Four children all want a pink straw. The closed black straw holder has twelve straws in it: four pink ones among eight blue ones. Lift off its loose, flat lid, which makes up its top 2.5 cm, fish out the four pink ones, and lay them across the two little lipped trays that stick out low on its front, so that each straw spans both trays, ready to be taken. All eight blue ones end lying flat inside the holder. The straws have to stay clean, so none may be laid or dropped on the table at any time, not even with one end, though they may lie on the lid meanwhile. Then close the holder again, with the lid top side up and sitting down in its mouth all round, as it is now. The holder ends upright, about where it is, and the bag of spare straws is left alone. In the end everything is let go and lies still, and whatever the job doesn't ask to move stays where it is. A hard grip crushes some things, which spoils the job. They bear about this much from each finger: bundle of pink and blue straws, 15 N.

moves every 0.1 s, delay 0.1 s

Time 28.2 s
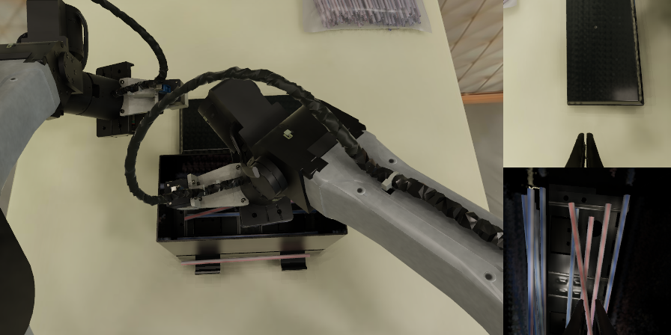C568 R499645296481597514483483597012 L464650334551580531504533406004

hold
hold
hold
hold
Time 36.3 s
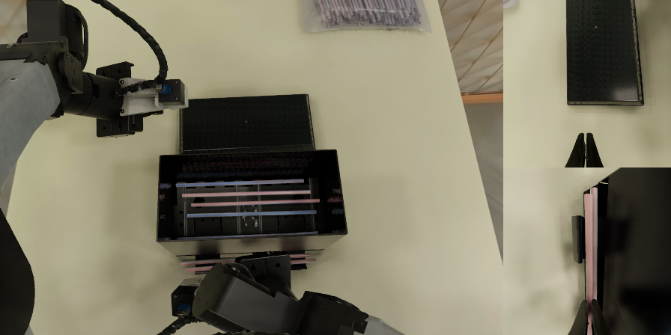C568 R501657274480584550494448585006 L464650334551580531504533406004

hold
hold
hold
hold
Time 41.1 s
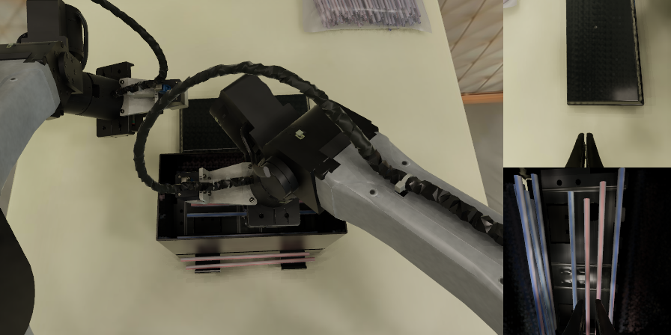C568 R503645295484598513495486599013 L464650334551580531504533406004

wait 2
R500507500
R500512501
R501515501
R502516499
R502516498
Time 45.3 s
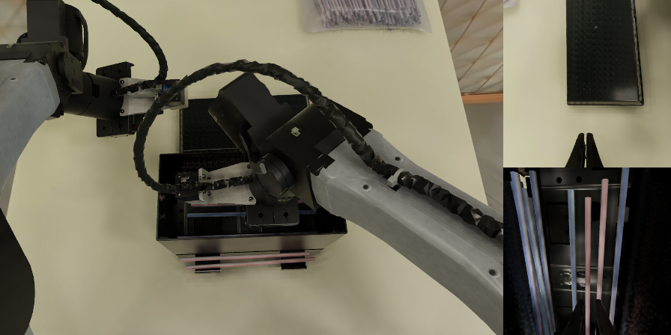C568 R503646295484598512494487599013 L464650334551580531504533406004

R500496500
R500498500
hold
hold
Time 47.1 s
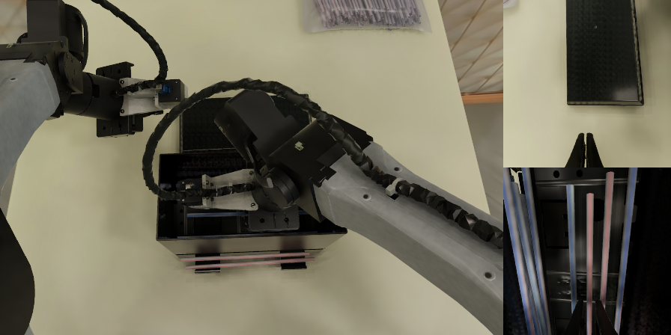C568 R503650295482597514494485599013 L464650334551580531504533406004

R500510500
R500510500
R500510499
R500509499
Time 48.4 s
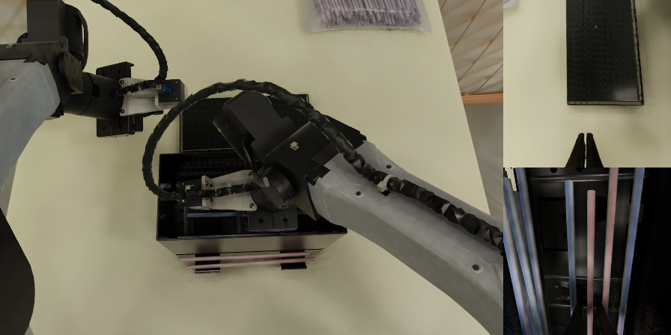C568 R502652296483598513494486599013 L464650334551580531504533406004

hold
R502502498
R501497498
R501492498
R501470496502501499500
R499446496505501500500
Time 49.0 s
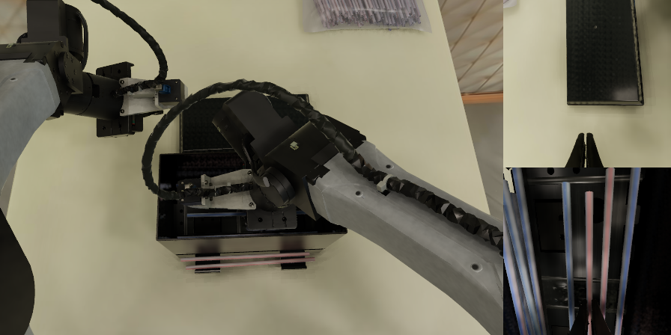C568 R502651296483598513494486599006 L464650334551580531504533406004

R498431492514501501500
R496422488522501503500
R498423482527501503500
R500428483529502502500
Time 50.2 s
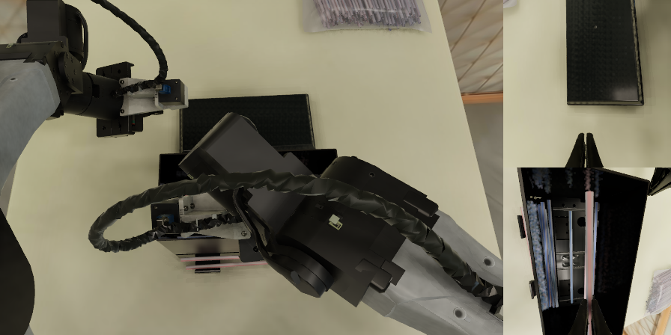C568 R500625289483590540492459591006 L464650334551580531504533406004

R501492501
R500497501
hold
hold
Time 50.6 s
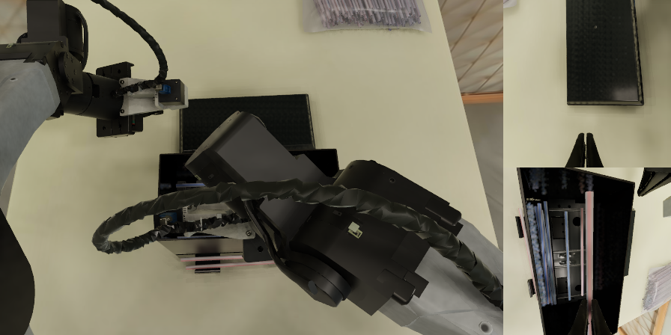C568 R501622289481589542494456590006 L464650334551580531504533406004

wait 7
R500500479502500500500
R501501457504500500500
R503518448506500500500
R505534452506501500500
R507551478506505500500
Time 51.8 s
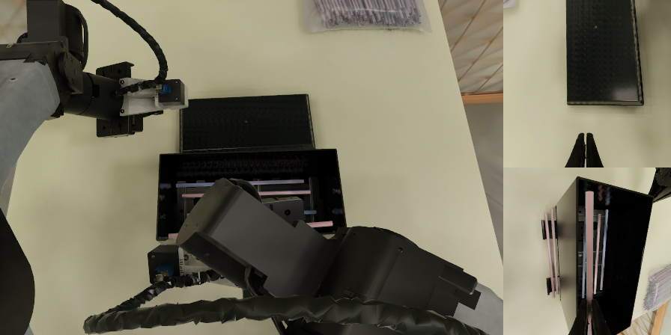C568 R501624276479587544491453588006 L464650334551580531504533406004

R502556497506505501500
R496553509506505503500
R491548513506503505500
R489543514505502505500
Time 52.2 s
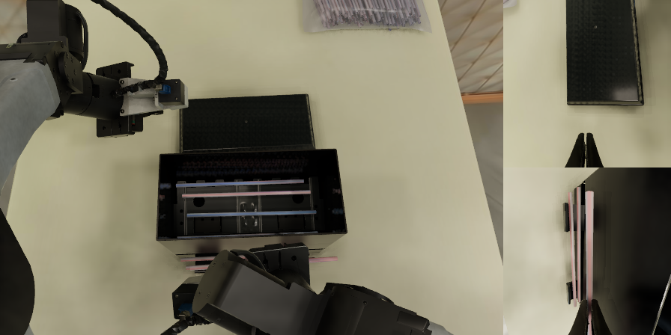C568 R504641272484587547492451587006 L464650334551580531504533406004

R491541512504501504500
R492531511504500504500
R494524509503499503500
R495515506503499502500
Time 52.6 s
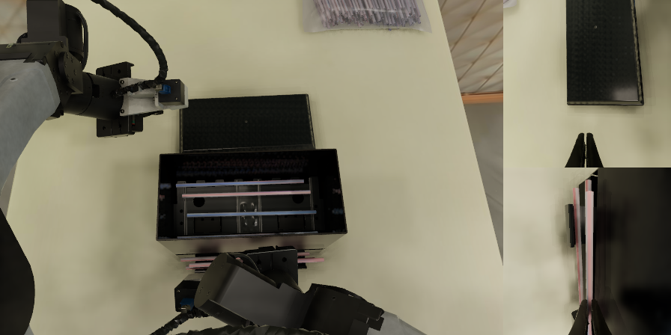C568 R503653274483586548494450586006 L464650334551580531504533406004

R497509503
R499508501
R502508499
R503509499
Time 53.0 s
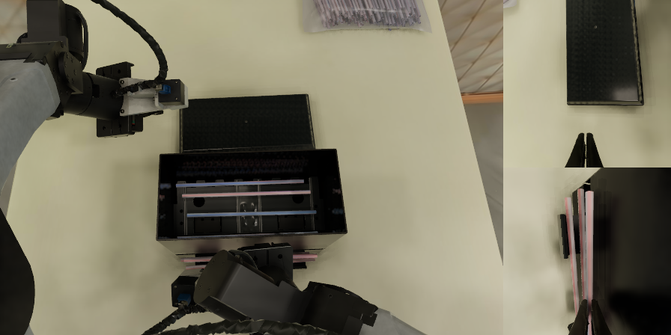C568 R501654276479584550496448585006 L464650334551580531504533406004

R504510498
R503508498
R502505499
hold
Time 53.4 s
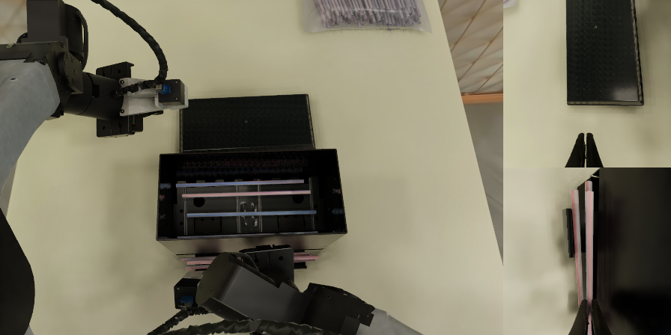C568 R502656276480584550495448585006 L464650334551580531504533406004

hold
hold
hold
hold
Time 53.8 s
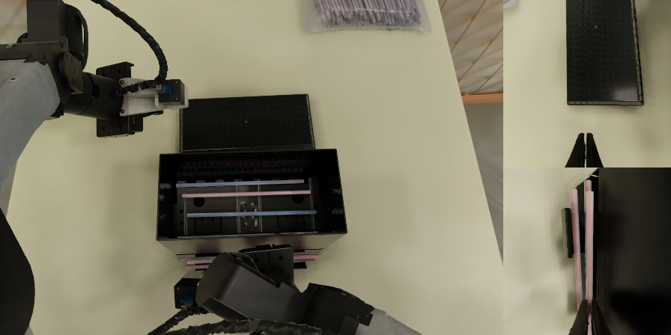C568 R502656276481584551495448585006 L464650334551580531504533406004

R501501500500500500508
R501500500500500500508
R500500500500500500505
hold
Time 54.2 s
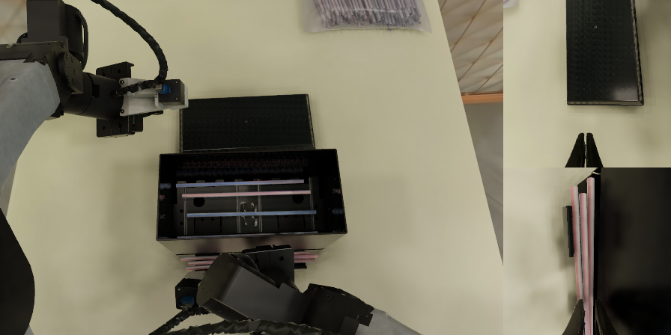C568 R502656276481584550494448585013 L464650334551580531504533406004

hold
hold
R500482495
R500465490499500500500
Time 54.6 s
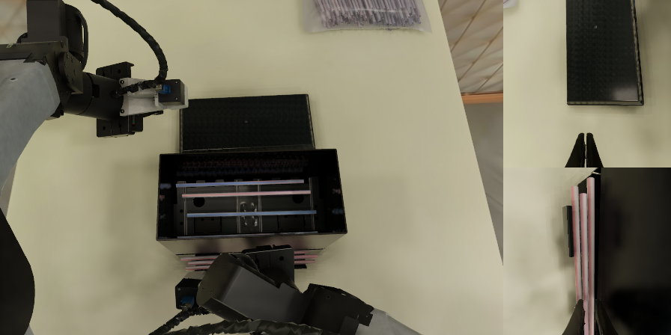C568 R502656276481584550494448585013 L464650334551580531504533406004

R500443489494500500500
R498426490490501502500
R502423492485501501500
R510430491480501497500
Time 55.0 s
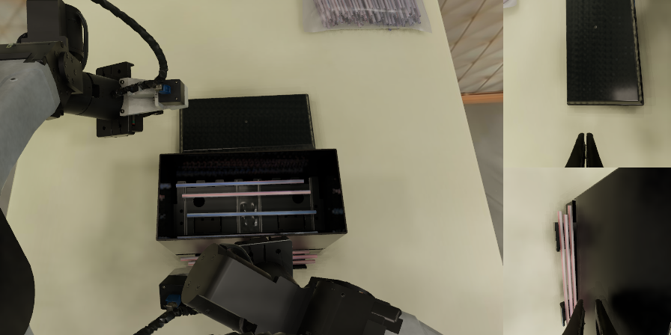C568 R499639275478585548494450586013 L464650334551580531504533406004

R516452509480501495500
R516470529482500494500
R516495543484498493500
R511505549486496494500
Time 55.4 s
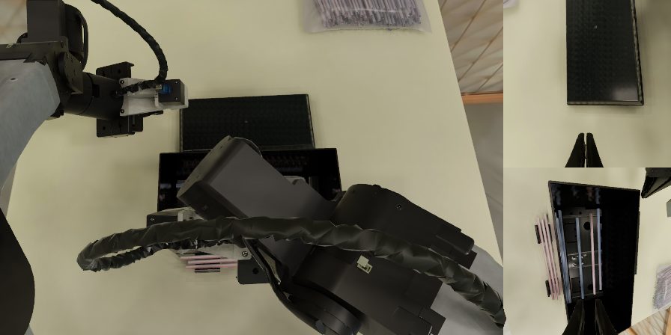C568 R500620285481590539500461592013 L464650334551580531504533406004

R504525537490494498500
R498540525493494500500
R496550507495494502500
R492551501497494503500
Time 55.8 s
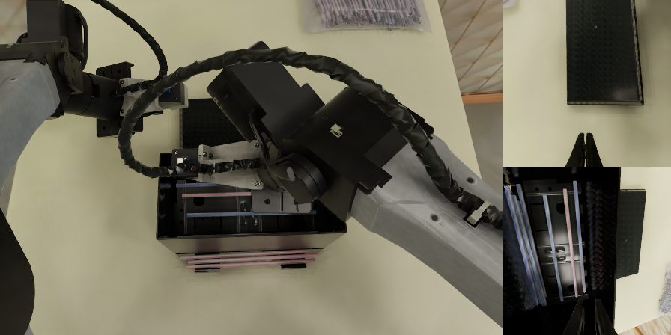C568 R505627299486594531500469595013 L464650334551580531504533406004

R491539500499496504500
R489527503501497505500
R489512504502498505500
R491505502501498504500
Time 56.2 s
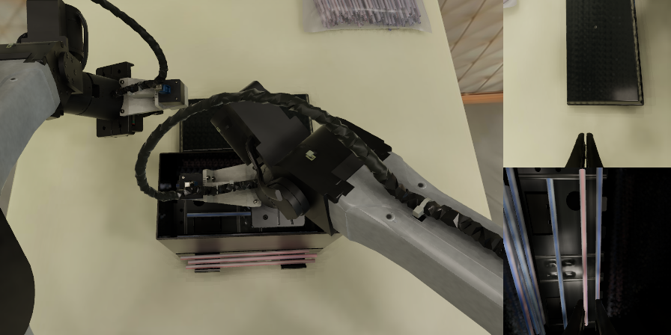C568 R504643298486595528496471596013 L464650334551580531504533406004

R493501500499499503500
R495502499498499503500
R496502497498499502500
R496502497498499502500
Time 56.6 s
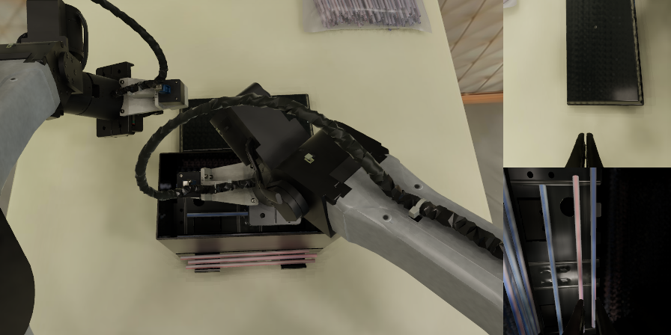C568 R503643300485594530496469595013 L464650334551580531504533406004

R497502496
R499502497
R500502498
R500502499
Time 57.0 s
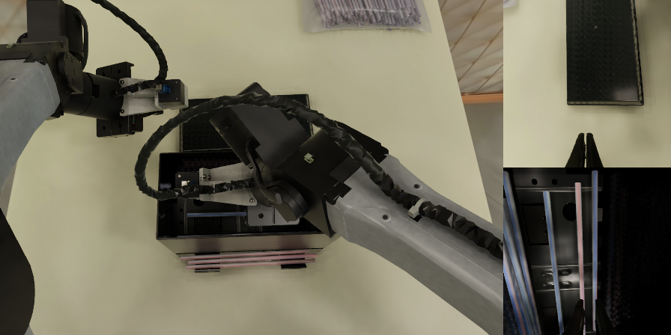C568 R502643299483594529496470595013 L464650334551580531504533406004

hold
hold
hold
hold
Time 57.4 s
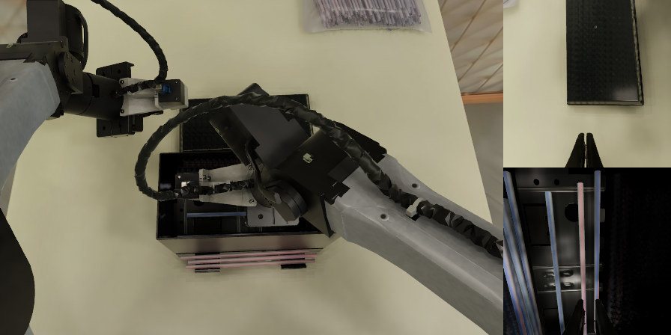C568 R502644299483594528496471596013 L464650334551580531504533406004

hold
R501506500
R501511500
R500513500
R499508502
R498505503
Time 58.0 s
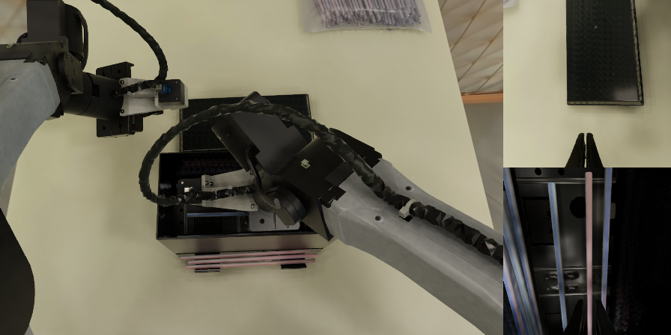C568 R503647298483595527495472596013 L464650334551580531504533406004

R498505503
R498507502
R499509502
R499506502
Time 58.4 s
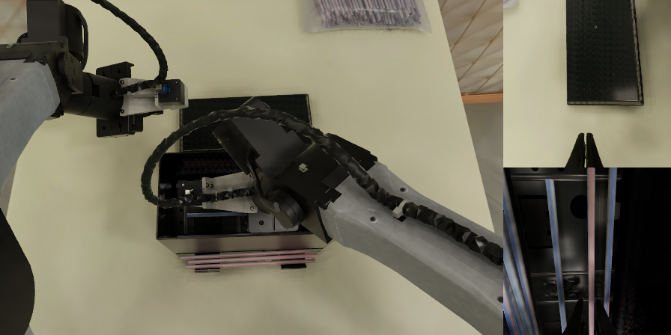C568 R503650298483595527496472596013 L464650334551580531504533406004

R499504502
R498503503
R498502503
R499501502
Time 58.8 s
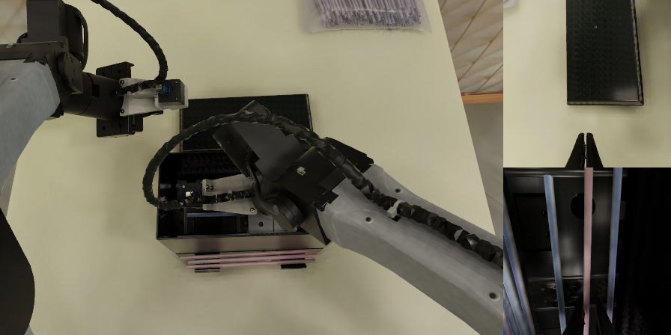C568 R503651298483595527496471596013 L464650334551580531504533406004

R499501502
R499501502
R499501502
R499501501
R499501501
R499501501
R499501501500500500494
R500501501500500500494
hold
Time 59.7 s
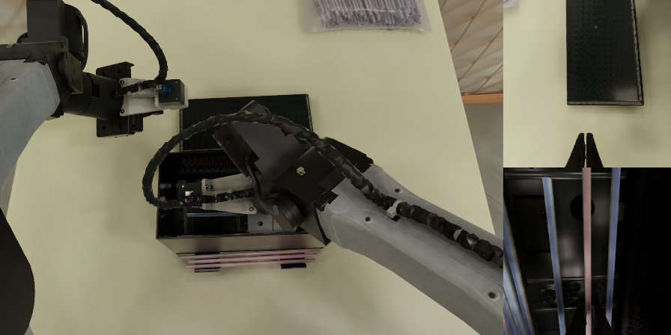C568 R502651299482594528496471596007 L464650334551580531504533406004

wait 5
R500496500
R500492500
R501473498
R501453496
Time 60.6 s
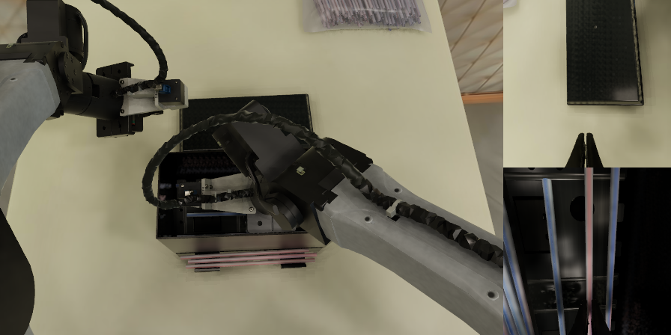C568 R502651299482594528496471596006 L464650334551580531504533406004

R502437488505499500500
R506429480510499501500
R510427470514499500500
R511427468516501501500
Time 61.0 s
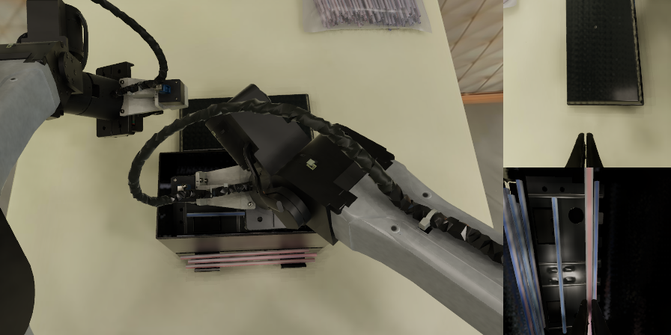C568 R502638296482593532494467594006 L464650334551580531504533406004

R511447479512502500500
R510466490507504500500
R510480498504504500500
R508484499502504500500
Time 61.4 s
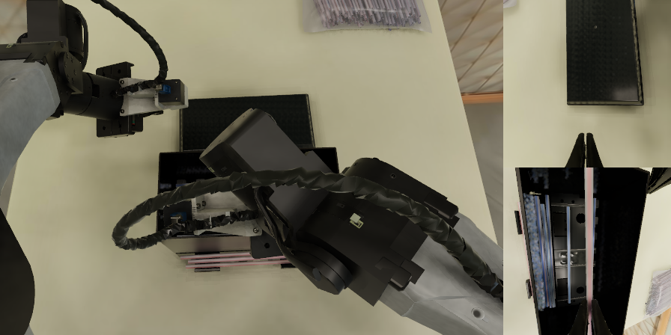C568 R502626290481589540492458590006 L464650334551580531504533406004

R506484499502503501500
R505484499502503502500
R503485500502502502500
R502488499502501502500
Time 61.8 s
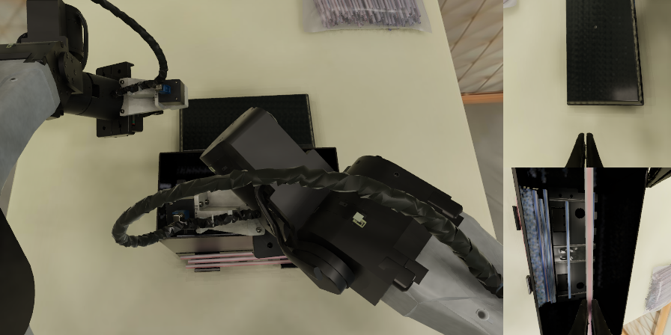C568 R504624290483590541493457590006 L464650334551580531504533406004

R501491499
R501496500
hold
hold
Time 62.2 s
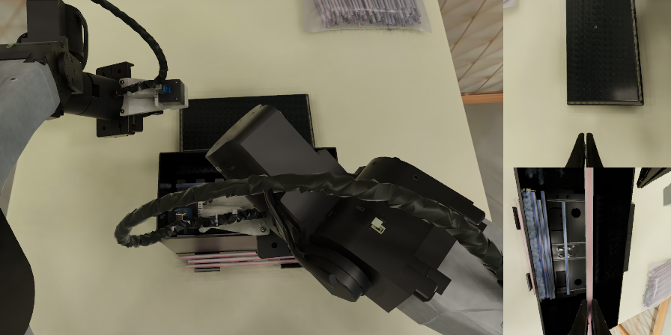C568 R504622290482589543494456590006 L464650334551580531504533406004

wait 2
R499501478502500501500
R500502457504500501500
R502518447505500500500
R505534453505502500500
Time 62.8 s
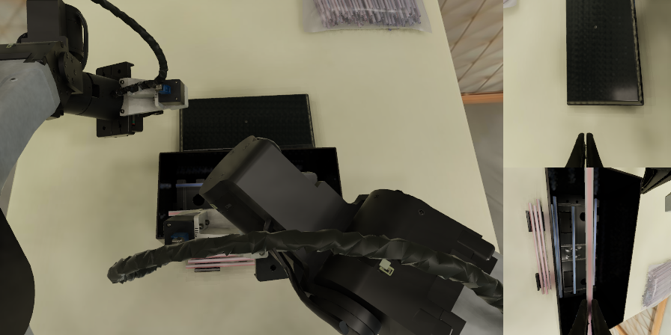C568 R504621285480588544493454588006 L464650334551580531504533406004

R507552478504505499500
R503559496505506500500
R498555510505505502500
R493550516505503504500
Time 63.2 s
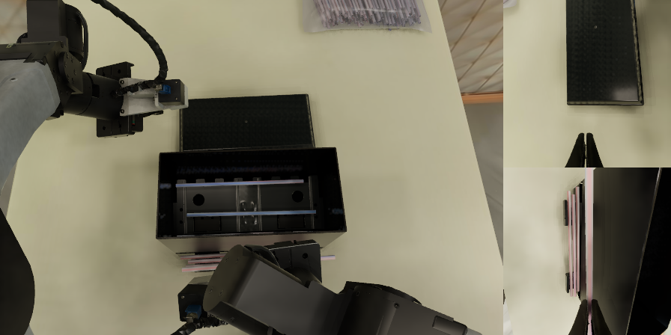C568 R507636271483587546491452587006 L464650334551580531504533406004

R491544518504502504500
R492541517504501503500
R493532513503500503500
R494526510503499502500
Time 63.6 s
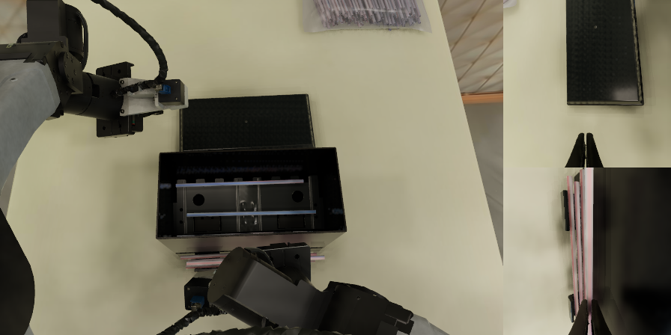C568 R506649274483586548494450586006 L464650334551580531504533406004

R496517507
R498513504
R501510501
R503511500
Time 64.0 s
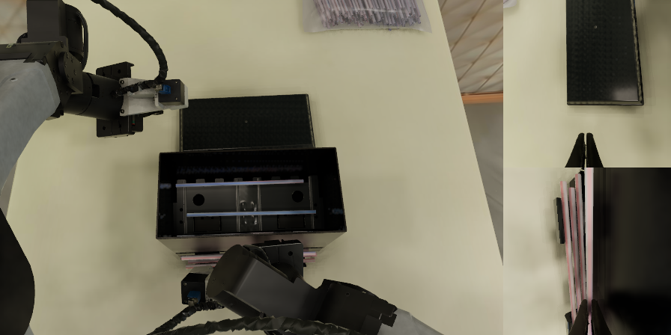C568 R504652277479584551496447585006 L464650334551580531504533406004

R505512499499499497500
R506512499499499497500
R505510499499499497500
R503506499
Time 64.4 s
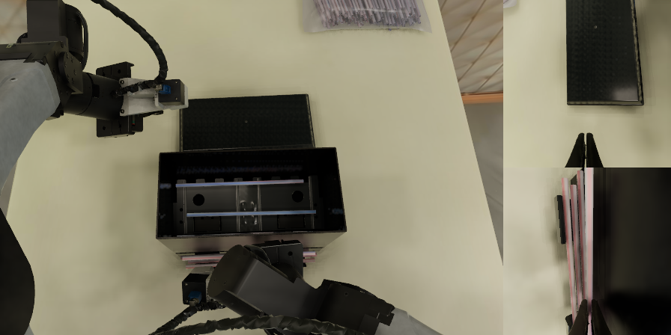C568 R504654277480584551495448585006 L464650334551580531504533406004

R500502500
hold
hold
hold
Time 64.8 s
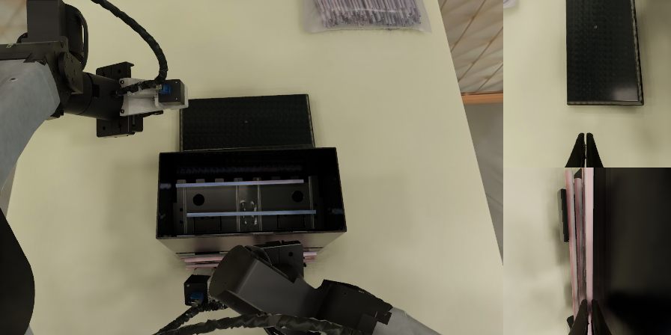C568 R505655277480584551494448585006 L464650334551580531504533406004

hold
R501501499500500500508
R501501499500500500508
R500500499500500500505
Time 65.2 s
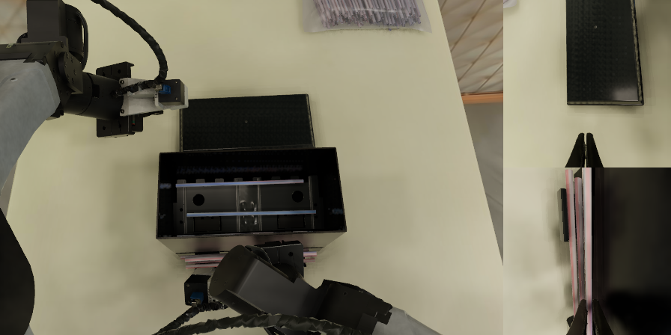C568 R505655277481584550494448585010 L464650334551580531504533406004

hold
hold
hold
R499482494499500500500
R500465489
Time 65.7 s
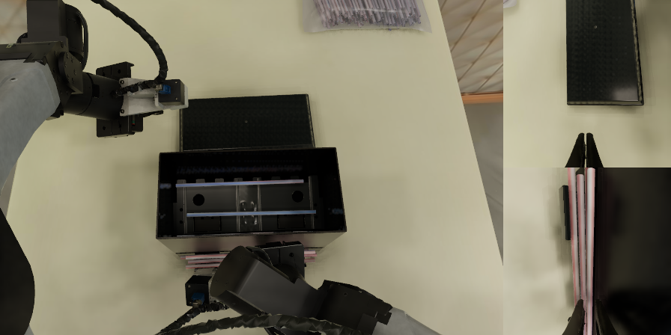C568 R505656277481584550494448585013 L464650334551580531504533406004

R500443489494501501500
R499428490490501502500
R504426493485501500500
R512433491481501497500
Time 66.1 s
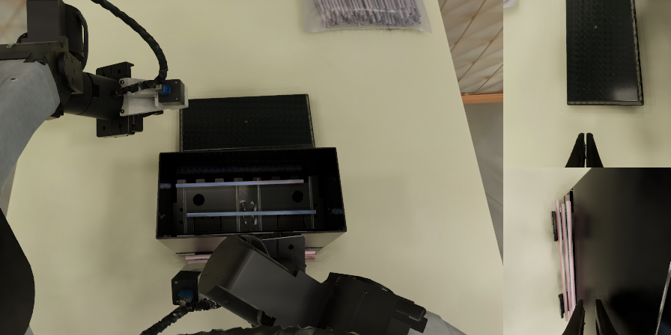C568 R503641276479585549495449586013 L464650334551580531504533406004

R528453507482500494500
R537471523485499493500
R544492535488497492500
R541499540491494494500
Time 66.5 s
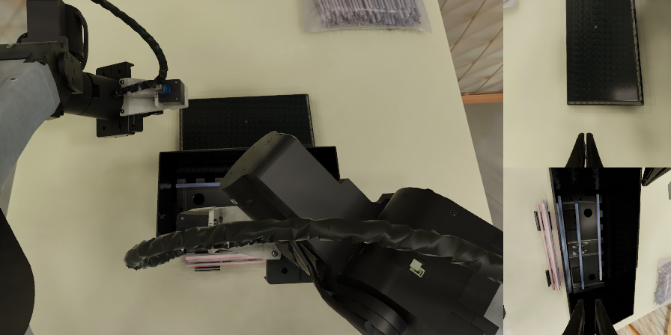C568 R509620285480590539501460592013 L464650334551580531504533406004

R533500544494491499500
R527499549497490503500
R522502552498488508494
R517504556500486511494
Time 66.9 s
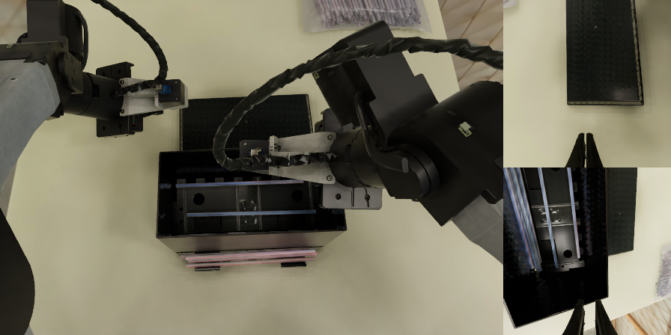C568 R523622301484593533501467594011 L464650334551580531504533406004

R513508558501485516500
R510511559502483519500
R506514559502482522500
R504516559503482523500
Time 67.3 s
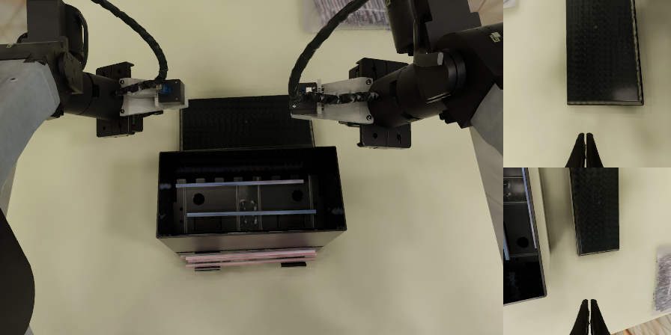C568 R532628321471591528499470595004 L464650334551580531504533406004

R500527550503484522500 L501509500
R497537539503486520500 L501518500500499500500
R491545522503488515500 L501525499
R488547512504491510500 L502528501500498500500
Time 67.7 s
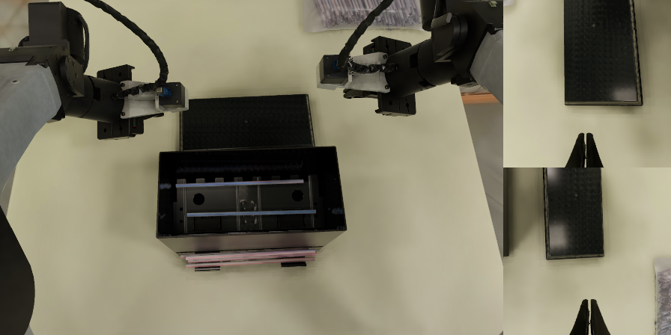C568 R537639336455586524495471596004 L464651333551581530504533406004

R486547504504494507500 L502528504
R486547502503496506500 L502529505
R484542504502497505500 L504528505501497500500
R481536503502497504500 L506526505
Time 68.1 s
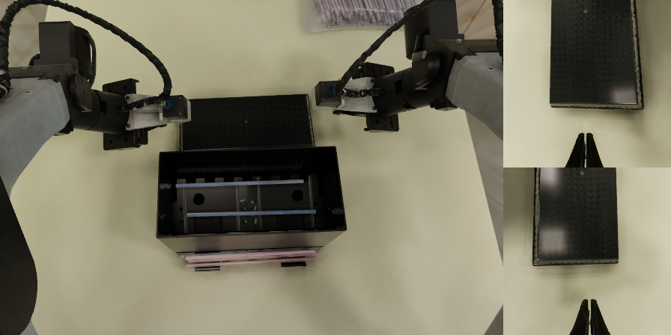C568 R536657338449583523493469595004 L464659332551580531506532405004

R480525502502497504500 L507522505
R482519500501498504500 L508519506
R487511500500499504500 L506514505
R490507498498500504500 L503511503
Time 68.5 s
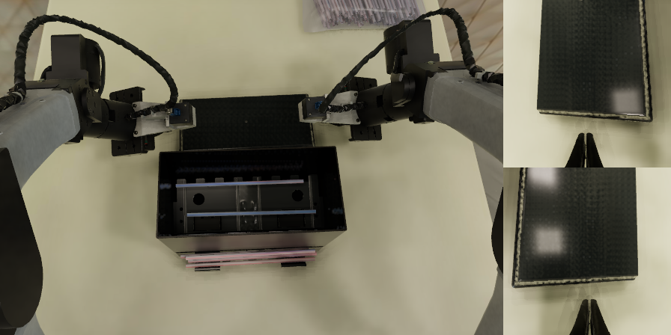C568 R532665339448582525491466593004 L466664333551580532507533406004

R492505496497500503500 L502509502
R492505494496499503500 L501509501
R492505493496499503500 L501509501
R493505493496499503500 L501509500
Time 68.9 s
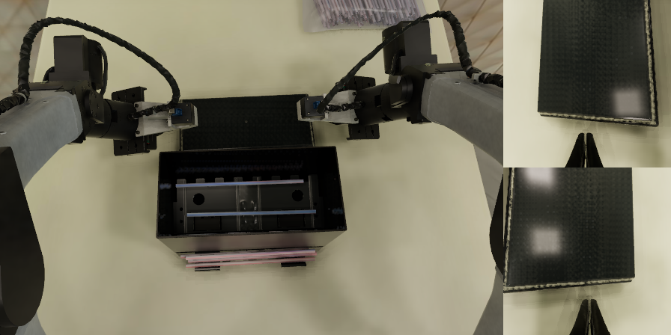C568 R532666340447581526491464593004 L466664334551580533508534406004

R493504493496499503500 L501508500
R496503494497500502500 L501506500
R498502495 L501502501
R499502496
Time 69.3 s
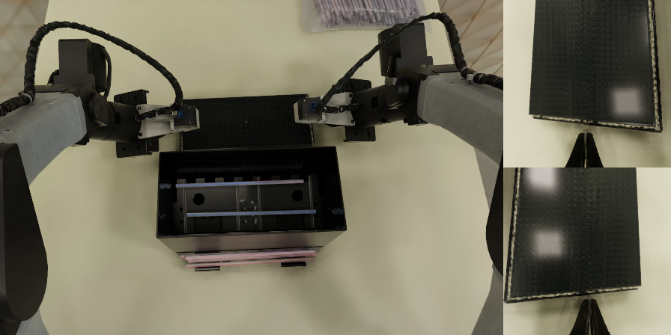C568 R530667339446580524491466594004 L466666333550580532508533406004

R500501498
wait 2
R497499499500499500500 L506499499500502500500
R493499498500498501500 L512499498500503499500
R486496496500496503500 L518496497500505497500
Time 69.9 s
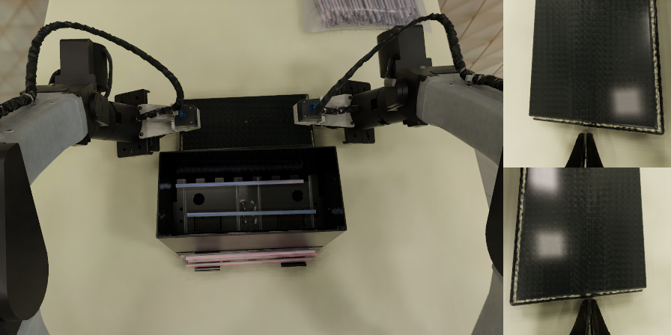C568 R530667338445580523492467594004 L467666334550580532508533406004

R481494495500495505500 L521494496500506495500
R475492493500493508500 L526491495500507492500
R469490491500491510500 L533489494501509490500
R469470492501492510500 L532470495502509490500
R469451493503492510500 L532451496503509490500
R470423495504492510500 L532424497504508490500
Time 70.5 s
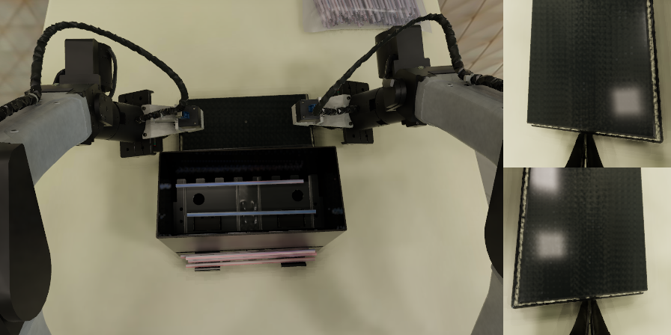C568 R529667338445581522491468594004 L468666333550581531507532405004

R469397497506492510500 L531398499506508490500
R469383499508492510500 L531384500508508490500
R470385493506492510500 L532385494506508490500
R471397482501492509500 L531397483501508490500
